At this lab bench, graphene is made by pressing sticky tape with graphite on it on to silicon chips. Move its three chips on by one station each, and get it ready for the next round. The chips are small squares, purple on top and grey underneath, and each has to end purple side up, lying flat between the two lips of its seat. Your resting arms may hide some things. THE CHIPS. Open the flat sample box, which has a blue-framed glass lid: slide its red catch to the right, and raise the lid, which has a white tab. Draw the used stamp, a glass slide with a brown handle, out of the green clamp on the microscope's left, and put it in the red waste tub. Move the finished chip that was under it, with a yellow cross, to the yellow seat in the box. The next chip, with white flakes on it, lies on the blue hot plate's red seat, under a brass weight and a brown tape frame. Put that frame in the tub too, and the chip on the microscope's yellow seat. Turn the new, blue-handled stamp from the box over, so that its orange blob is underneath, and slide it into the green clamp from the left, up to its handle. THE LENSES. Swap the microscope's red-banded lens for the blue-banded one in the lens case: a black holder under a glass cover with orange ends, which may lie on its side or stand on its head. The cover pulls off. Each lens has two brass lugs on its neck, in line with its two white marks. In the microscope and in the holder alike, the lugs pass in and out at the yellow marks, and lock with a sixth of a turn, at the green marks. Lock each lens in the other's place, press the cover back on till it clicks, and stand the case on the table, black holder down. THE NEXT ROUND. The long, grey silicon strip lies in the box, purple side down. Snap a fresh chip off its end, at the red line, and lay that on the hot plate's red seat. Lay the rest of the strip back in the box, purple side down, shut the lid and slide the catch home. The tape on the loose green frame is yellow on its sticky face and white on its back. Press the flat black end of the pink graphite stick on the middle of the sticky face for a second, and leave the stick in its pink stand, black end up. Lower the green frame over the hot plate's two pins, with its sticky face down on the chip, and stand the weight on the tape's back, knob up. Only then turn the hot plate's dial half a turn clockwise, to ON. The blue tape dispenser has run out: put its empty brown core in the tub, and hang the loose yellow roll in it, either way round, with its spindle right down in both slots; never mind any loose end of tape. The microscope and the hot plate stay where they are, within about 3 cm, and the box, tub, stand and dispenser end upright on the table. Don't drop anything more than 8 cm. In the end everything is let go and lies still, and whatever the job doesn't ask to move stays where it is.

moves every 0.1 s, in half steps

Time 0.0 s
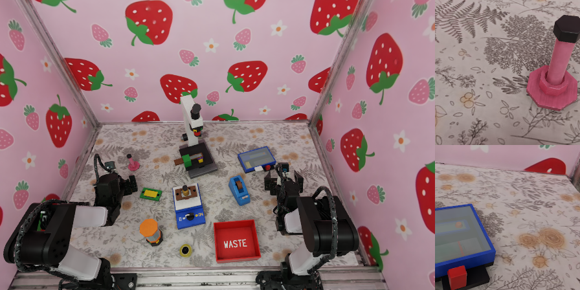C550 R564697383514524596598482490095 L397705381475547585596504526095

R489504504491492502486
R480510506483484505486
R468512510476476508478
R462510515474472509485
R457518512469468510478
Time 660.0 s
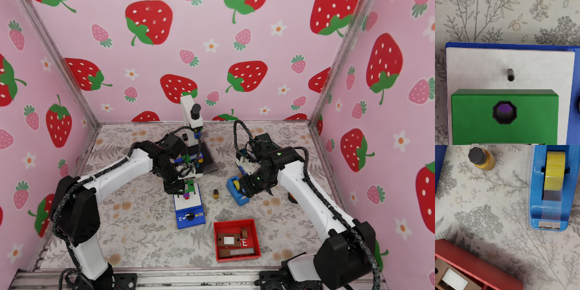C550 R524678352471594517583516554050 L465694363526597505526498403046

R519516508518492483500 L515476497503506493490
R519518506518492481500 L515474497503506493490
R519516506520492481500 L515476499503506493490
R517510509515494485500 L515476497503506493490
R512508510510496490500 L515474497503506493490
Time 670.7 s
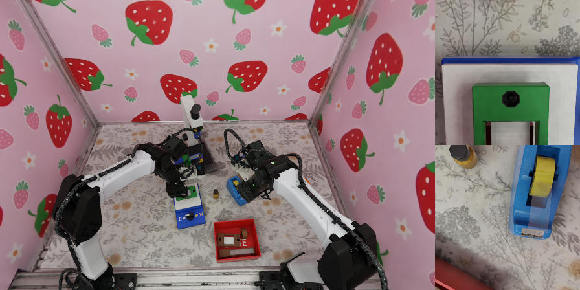C550 R522683353480595524579501562050 L466696363528596505523499403068

R424538536 L454432493502482500500
R425534541505502505500 L438438494504472499500
R422528544507504505500 L428444494505466497500
R420522546509504506500 L420458493504462499500
R418520547511504506500 L420468491502462500500
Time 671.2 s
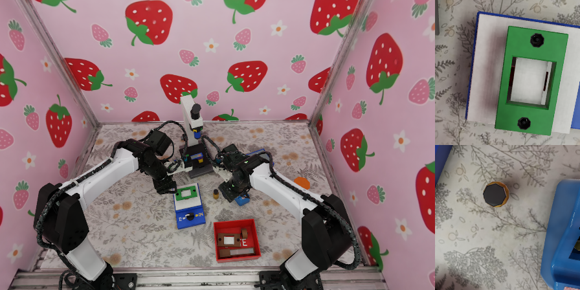C550 R508693357480596522577501564050 L456689363529595511538499407068

R418522545509502506500 L422474491502462500500
R444512536509504506500 L414472494504458501500
R470500527507504505500 L405470494504456501500
R490490519507506505500 L419470497506462501500
R493488515507504505500 L419470497506460503500
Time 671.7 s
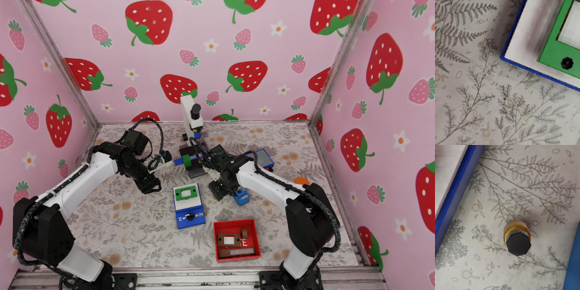C550 R500696360480595523576501565050 L440686363527595518559498419068

R495490515505504505500 L418474492504460503500
R495490513505504505500 L424476492502462502500
R496490511506504503500 L418474490504460503500
R496490511506504503500 L414474490504460503500
R496490511506502503500 L423478489504464503500
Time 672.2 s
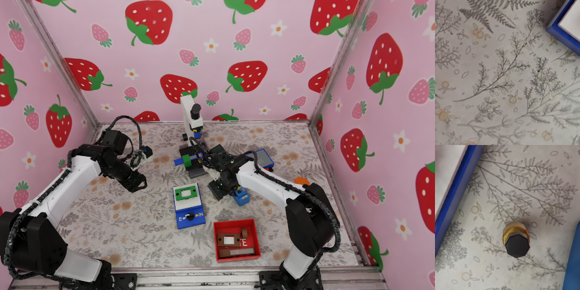C550 R500696361480595523577501564050 L425683364522594524576498436068

R496490511505502505500 L421476489504462503500
R496490511505502505500 L427478488502464502500
R496490511505502505500 L427478488502464502500
R496490509503502505500 L447482488501474504500
R496492509 L458482488501478504500
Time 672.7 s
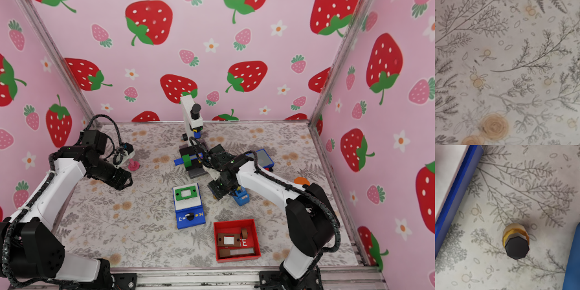C550 R500696361479595524577501564050 L413681364518594528587498451068

R497492507 L461480489501480504500
R495492507 L457478490504480503500
R495492507 L461476491506482503500
R495492507 L467476492506484503500
R495492507 L473476491505486505500
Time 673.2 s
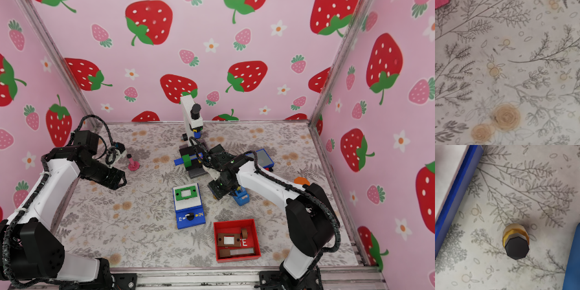C550 R500696361479595524577501564050 L407681363516594529591497459068

R495492507 L475478491503486505500
R495492505 L473478491503486505500
R497494504 L473476493505486505500
R498496502 L477476494505488505500
L485474495505490505500
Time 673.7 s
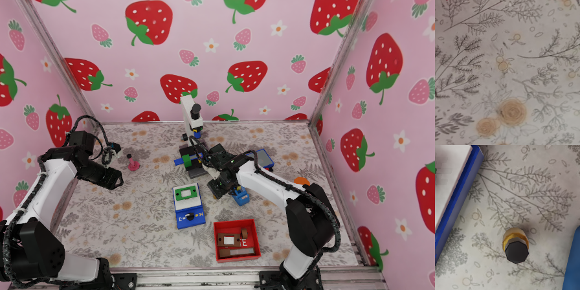C550 R499695362479594525577501564050 L405681363515595529593497464068

L489476496505492505500
L489474496507494505500
L489474496507494505500
L489474496507494505500
L489476496507494505500
L489476496507494505500
L489476496507494505500
L489476496507494505500
L489476496505494505500
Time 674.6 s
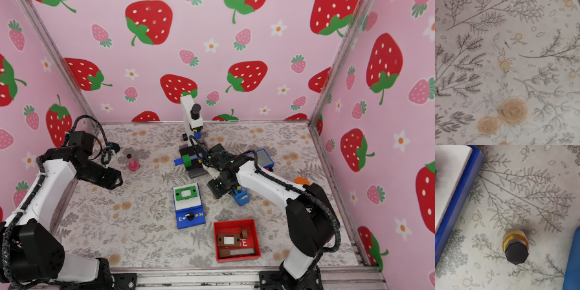C550 R499695362478594525577501564050 L404680363514594530594498465068

L491480496506494503500
L494486499
L496490501
L496492501
L496492501
L496492501
L496492501
L496490501
L498490502
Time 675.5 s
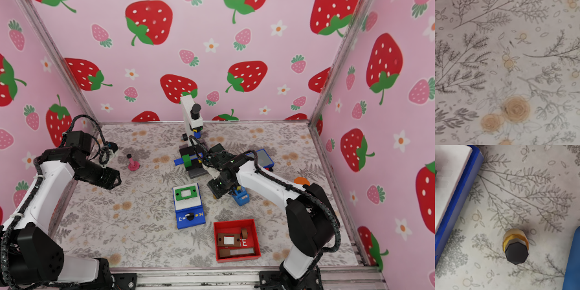C550 R499695362478594525577501564050 L403679362512594531594499467068

L498492502
L498492502
L500492500
L500492500
L500494500
L500494502
L500494502
R494524509502500498500 L500494502
R491546517 L500494502
R491548515 L500494502
R496568509497502495500 L500496502
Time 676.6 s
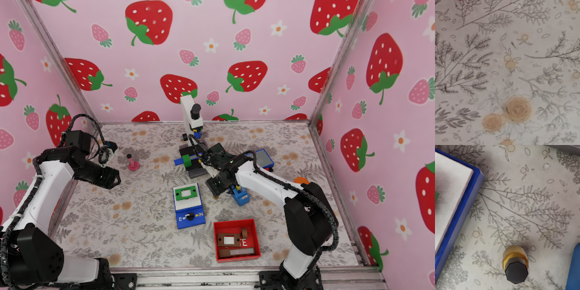C550 R497696365476593529577501564050 L403678362512594532594499467068

R499576504493502493500
R499576504493502493500
R502562500493502493500
R504556499495502493500
R506552499495500493500
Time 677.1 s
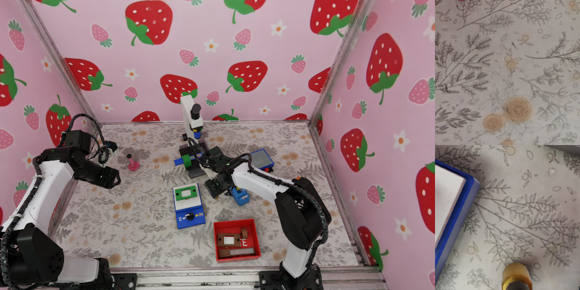C550 R495702367476593529577501563050 L403678362512594532594499467068

R507556497493500493500
R509558496493500493500
R510552492493500493500
R510552492493500493500
R507552493493500493500
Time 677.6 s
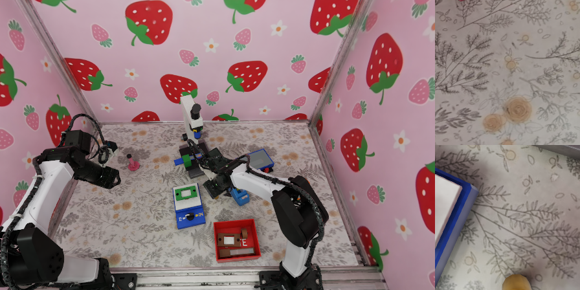C550 R494705368475592529577501563050 L403678362512594532594499467068

R508554491492500490500
R510550490492500490500
R512544488492500490500
R514540489493500493500
R512538488493500493500
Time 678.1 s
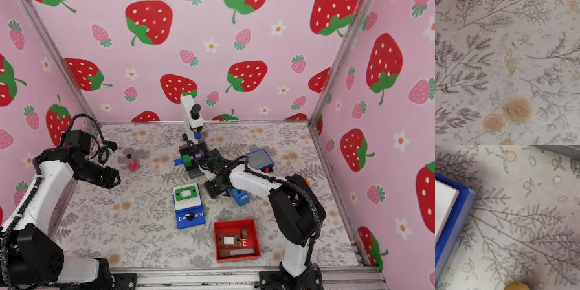C550 R494707368475592529577501563050 L403678362512594532594499467068

R512538488491500492500
R513538486492500490500
R513538486492500490500
R513538486491500492500
R514538489491500492500
R514538489492500490500
R513538486492500490500
R511538486491500492500
R513538486491500492500
R513538486492500490500
R513538486492500490500
R513538486492500490500
R514538489491500492500
R514538489491500492500
R512534488493500493500
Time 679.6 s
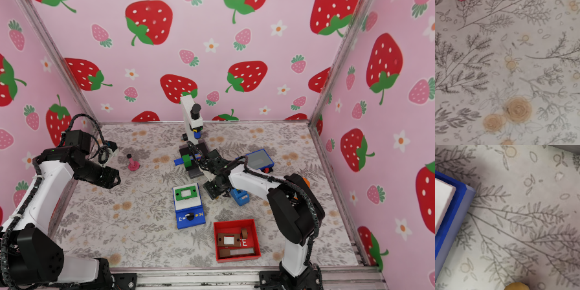C550 R494708368476593528577501563050 L403678362512594532594499467068

R510528488495500493500
R510526488495500493500
R512526490495500493500
R512524492495500495500
R512524492495500495500
R510524490495500495500
R508524489495500495500
R508524489495500495500
R510524490495500495500
R510524490495500495500
R513534486493500493500
R516540483492500490500
R518544483490500490500
R517540485492500490500
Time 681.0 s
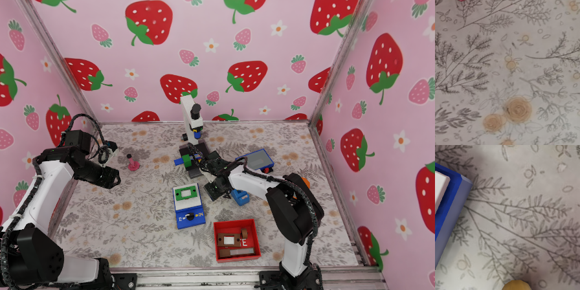C550 R495710367477594527578501563050 L403678362512594532594499467068

R515534487494500491500
R513528486493500493500
R507516493497500495500
R504506499498500498500
R502506498
R504506499
R502506498
R503506496
R503506496
R504506499
R504506499
R502506498
R503506496
R503506496
R502506498
R504506499
R504506499
R503506496
R503506496
R503506496
R502506498
R503506496
R502506498
R504506499
R504506499
R502506498
R503506496
R503506496
R502506498
R502506498
R504506499
R505508497
R507510497
R505510495
R505510495
R505510495
R505510495
R505512495
R505510495
R505510495
R505510495
R505510495
R505510495
R505510495
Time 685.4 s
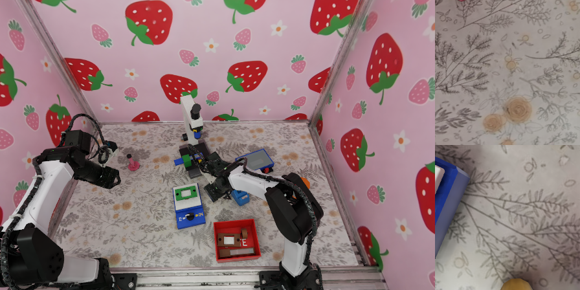C550 R495711367478594526578500563050 L403678362512594532594499467068

R505508497
R502506498
hold
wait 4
R502502500500500500460
R500502500500500500460
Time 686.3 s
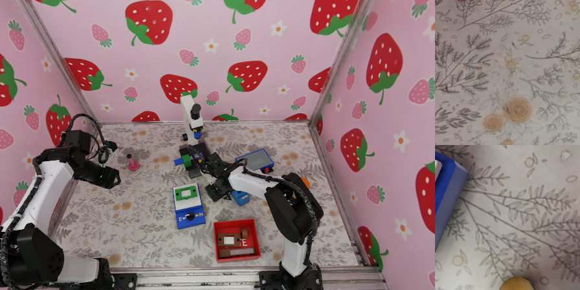C550 R496712367478594526578500563024 L403678362512594532594499467068

R500502500500500500471
R500502500500500500482
R500502500500500500482
R500502500500500500482
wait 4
R498472500
R496442499
R498416500
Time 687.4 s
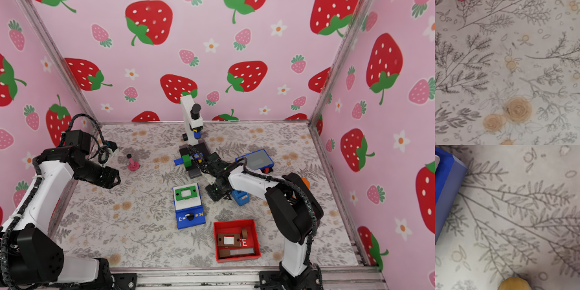C550 R496711366480595525578500563019 L403678362512594532594499467068

R497392506
R497378506506500503490
R500372500506500503490
R503374496
R507378493
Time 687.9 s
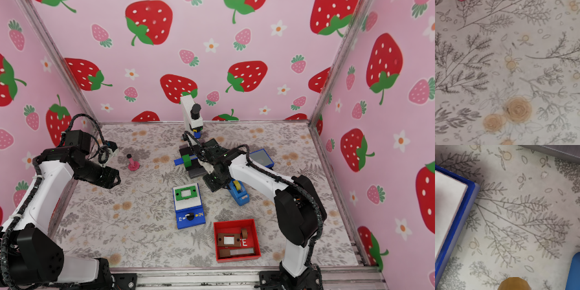C550 R495696368480595525578500563019 L403678362512594532594499467068

R508408491
R510434490
R510454490
R505460493
R502458498505500505490
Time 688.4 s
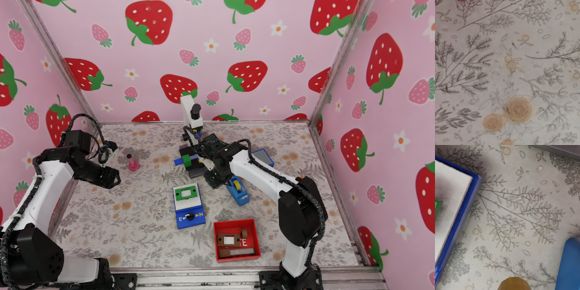C550 R496690367481595523578500563019 L403678362512594532594499467068

R500456502507500507490
R500456502507500507490
R498456502507500507490
R496456501507500507490
R496456501507500507490
R496456501507500507490
R496456501507500507490
R496456501507500507490
R496458501507500507490
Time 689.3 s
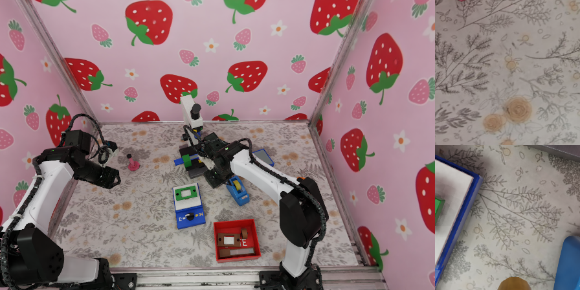C550 R496688367481595524578500563019 L403678362512594532594499467068

R496468501505500505490
R498484500
hold
R502506498
R500506500
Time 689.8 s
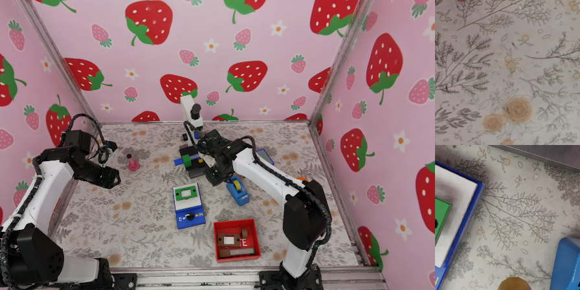C550 R496684367479594526578500563019 L403678362512594532594499467068

R500506500
R498506500
R498506502
R498506502
R500506502
R498506502
R468506496
R439506490
R425508490
R415524488
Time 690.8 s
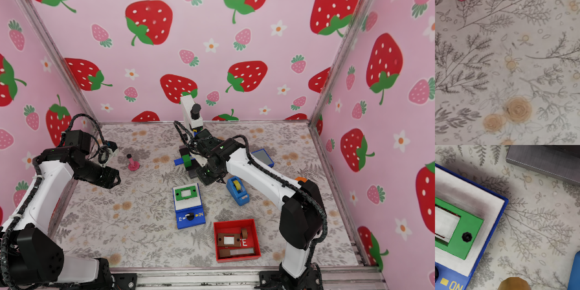C550 R487680365475593528576501565019 L403678362512594532594499467068

R427536490495504495490
R434536493495506493490
R456532498495506493490
R463528501497506493490
R469528500497506493490
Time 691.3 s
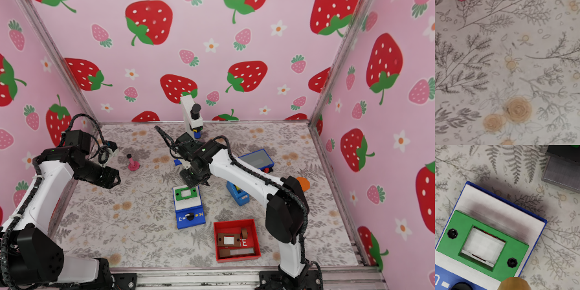C550 R475681363475593527576502565019 L403678362512594532594499467068

R468530498497506493490
R468532498495504493490
R474534499495504493490
R479534502495504493490
R482534501498504491490
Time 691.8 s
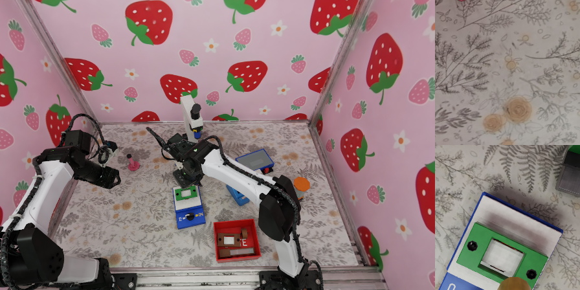C550 R470681363475593527576502565019 L403678362512594532594499467068

R480532498498504491490
R478532498498504491490
R484534501497504493490
R491534502497504493490
R497536506498504491490
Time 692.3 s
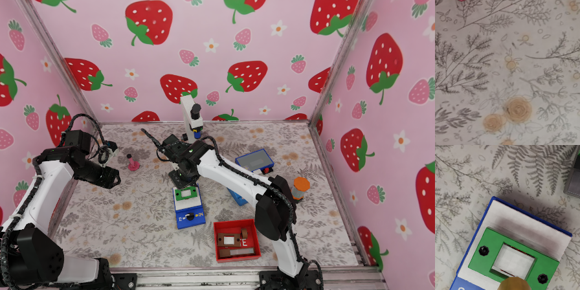C550 R467680362475593527577502564019 L403678362512594532594499467068

R497534506498502491490
R497534506498502491490
R497534506497502493490
R497534506497502493490
R495534503497502493490
R495534505497502493490
R495534505497502493490
R497534506497502493490
R497534506497502493490
R495534505497502493490
R495534505497502493490
R497534506497502493490
R497534506497502493490
R495534505497502493490
R495534505497502493490
R495534505497502493490
R497534506497502493490
R497534506497502493490
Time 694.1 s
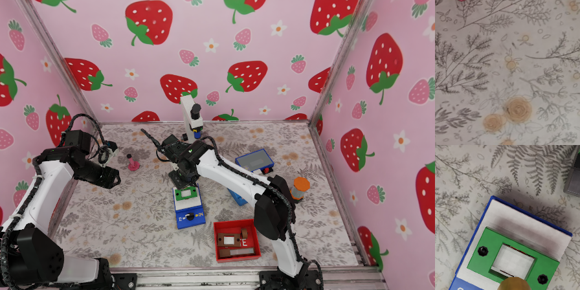C550 R467681362476593526577502564019 L403678362512594532594499467068

R497530504499502494490
R497522504
R497520504
R497522504
R497522504
R497520504
R498522502
R498520502
R497520504
R496536501
R496550501
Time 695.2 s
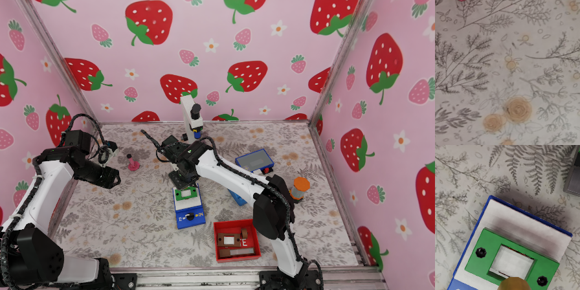C550 R467683362477594526577501564019 L403678362512594532594499467068

R496558501
R496558501
R493548503
R491542504
R493542503
